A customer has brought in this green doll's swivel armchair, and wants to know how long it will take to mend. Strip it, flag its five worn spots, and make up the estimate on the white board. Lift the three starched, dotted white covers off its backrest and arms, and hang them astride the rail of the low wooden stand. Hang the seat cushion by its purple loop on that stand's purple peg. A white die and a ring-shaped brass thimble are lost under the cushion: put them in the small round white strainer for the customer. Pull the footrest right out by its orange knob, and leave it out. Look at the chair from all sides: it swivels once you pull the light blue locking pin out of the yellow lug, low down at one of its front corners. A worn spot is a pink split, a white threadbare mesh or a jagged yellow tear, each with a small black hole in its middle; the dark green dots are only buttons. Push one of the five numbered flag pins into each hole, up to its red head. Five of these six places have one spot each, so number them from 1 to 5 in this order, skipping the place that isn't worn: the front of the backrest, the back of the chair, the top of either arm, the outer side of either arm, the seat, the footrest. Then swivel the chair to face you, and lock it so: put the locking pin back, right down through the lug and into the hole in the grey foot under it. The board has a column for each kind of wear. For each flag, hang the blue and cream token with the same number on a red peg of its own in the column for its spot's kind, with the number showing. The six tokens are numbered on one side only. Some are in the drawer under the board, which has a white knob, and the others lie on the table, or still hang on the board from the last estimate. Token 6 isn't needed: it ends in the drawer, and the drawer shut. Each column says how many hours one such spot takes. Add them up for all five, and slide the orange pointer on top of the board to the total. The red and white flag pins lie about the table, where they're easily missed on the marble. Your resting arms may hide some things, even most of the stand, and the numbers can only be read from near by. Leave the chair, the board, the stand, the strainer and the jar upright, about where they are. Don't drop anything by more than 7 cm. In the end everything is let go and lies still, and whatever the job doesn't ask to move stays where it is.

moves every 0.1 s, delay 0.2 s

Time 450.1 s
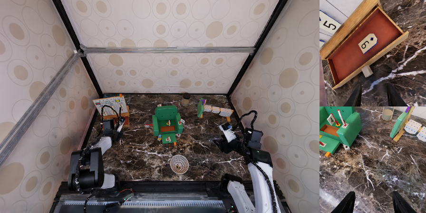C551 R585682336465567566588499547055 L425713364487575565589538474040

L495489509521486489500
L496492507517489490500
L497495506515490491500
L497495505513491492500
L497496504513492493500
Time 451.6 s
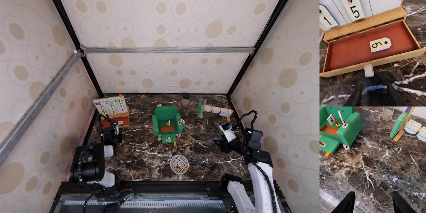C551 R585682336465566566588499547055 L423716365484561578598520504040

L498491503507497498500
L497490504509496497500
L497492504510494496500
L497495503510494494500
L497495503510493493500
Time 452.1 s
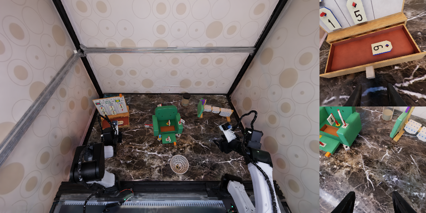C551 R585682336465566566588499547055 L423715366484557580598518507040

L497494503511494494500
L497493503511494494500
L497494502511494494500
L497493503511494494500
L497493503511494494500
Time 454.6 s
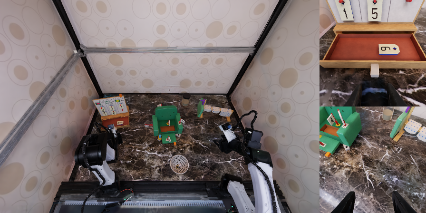C551 R585682336465566566588499547055 L422719365481548586598500522040

L499501506500501500494
L498501511500501499494
L497502516
L498505519
L498509517
L498511515497501498500
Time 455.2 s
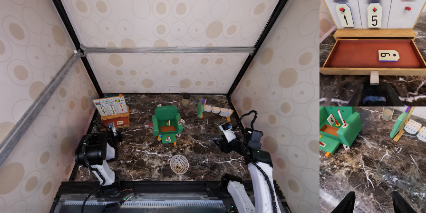C551 R585682336465566566588499547055 L421717369480545587598500522034

L498510515497501498500
L498511514496501498500
L497512518496501498500
L496512522496501498500
L495512526496501498500
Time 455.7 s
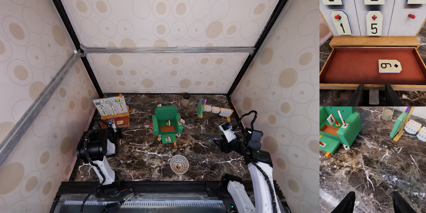C551 R585682336465566566588499547055 L420717376480544588598500522034

L495512526496501498500
L495512525495501498500
L495513523495501498500
L496513517495501498500
L497514513495501498500
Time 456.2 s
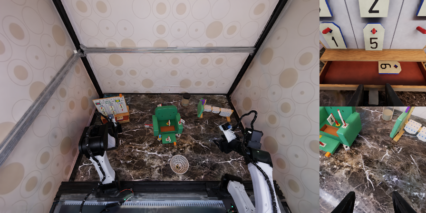C551 R585682336465566566588499547055 L418716387480544588598500522034

L498515511495501498500
L498515511495501498500
L498515510495501498500
L498515507495501498500
L498515507496501498500
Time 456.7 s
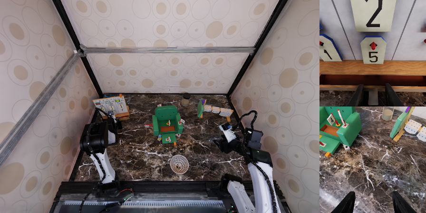C551 R585682336465566566588499547055 L416716392480544588598500522034

L498515507496501498500
L498515507496501499500
L499515504495501499500
L499515502495501498500
L500515500495501498500
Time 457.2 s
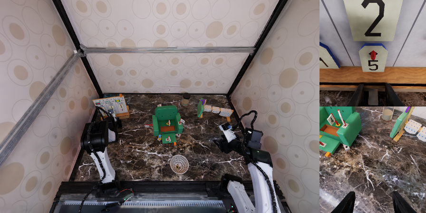C551 R585682336465566566588499547055 L416716395481544588598499522034

L500515500495501499500
L500515500495501499500
L500515500495501499500
L500514499496501499500
L500513498496500499500
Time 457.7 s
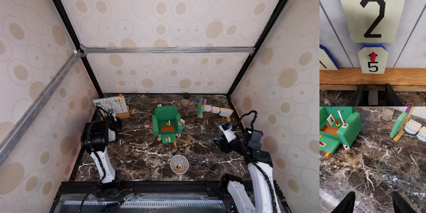C551 R585682336465566566588499547055 L416717395481544588598499522034

L500513498496500499500
L500513498496500499500
L500513497494500499516
L501513495493500499516
L503507489492500498509
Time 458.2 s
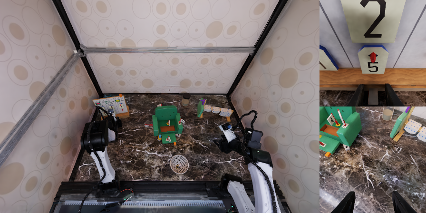C551 R585682336465566566588499547055 L415717395481544588598499522041

L505501482491500498500
L508487471491499498500
L511466466494499499500
L515446475497498500500
L518440484497498501500
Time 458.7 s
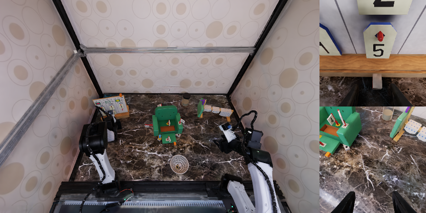C551 R585682336465566566588499547055 L416716388481554582597499523050

L519439491497498501500
L518436494497497501500
L516433496498497502500
L516431496499497502500
L517432504501497502500
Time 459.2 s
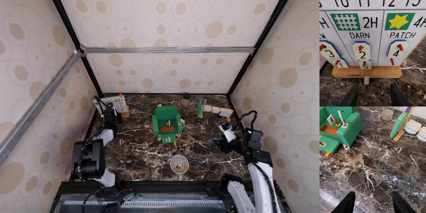C551 R585682336465566566588499547055 L425688388481551584598500522050

L518433511502497501500
L516447521504498501500
L513463529504498501500
L508487525501498501500
L507499519499499500500
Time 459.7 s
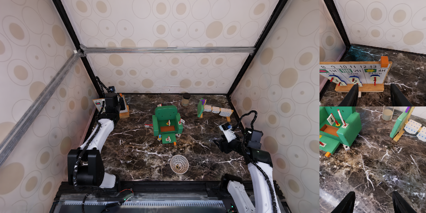C551 R585682336465566566588499547055 L433661396481544588598500521050

L504497508
L501490503503499500500
L500488501504499500500
L500488501504499501500
L500488501504499501500
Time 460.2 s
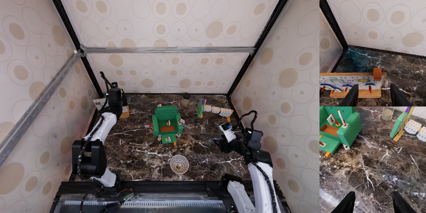C551 R585682336465566566588499547055 L434664401481548586598500521050

L500488501504499501500
L501489501504499500500
L501489501504499500500
L500489501503499500500
L500491501
L499493500
L500496499
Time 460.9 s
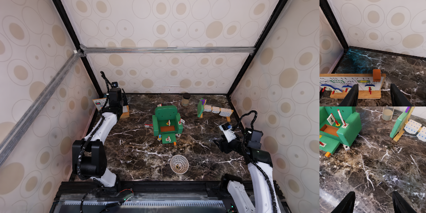C551 R585682336465566566588499547055 L434662401480546587598501522050

hold
hold
hold
hold
hold
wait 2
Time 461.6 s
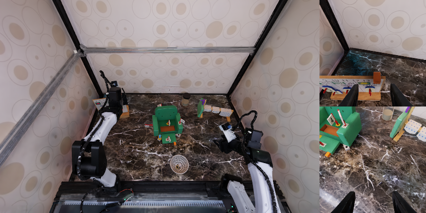C551 R585682336465566566588499547055 L434661401480545587597500522050

L500502500
L500502500
L500506506
L500509512501500500500
L500513517
L500517523
L499520523
L498518521
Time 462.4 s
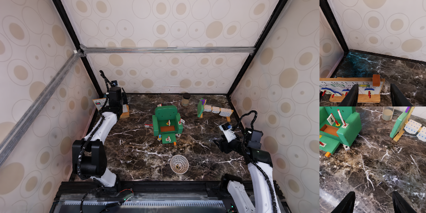C551 R585682336465566566588499547055 L434662404480543588597500522050

L498513515
L498509511
L494507507
L490508505
L488509504
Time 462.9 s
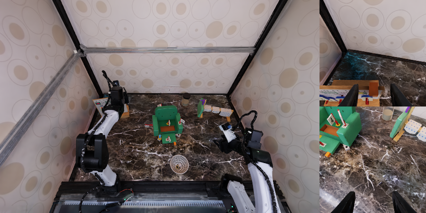C551 R585682336465566566588499547055 L435664407480543588597500522050

L485509503
L481510501
L479511499
L475511497
L473511495
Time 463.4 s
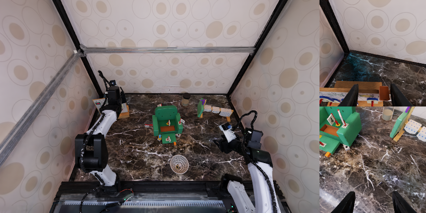C551 R585682336465566566588499547055 L429664407479543588597498524050

L471511493
L471509492499502501500
L473508492499503501500
L476508492499503501500
L482508494499503502500
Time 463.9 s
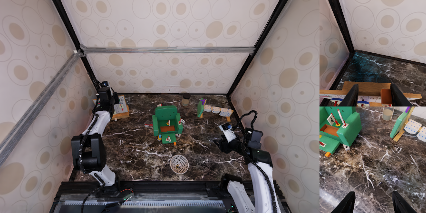C551 R585682336465566566588499547055 L417665406479543588597497525050

L485508494499503502500
L488508495499503502500
L488508495499503502500
L488508495
L489508495
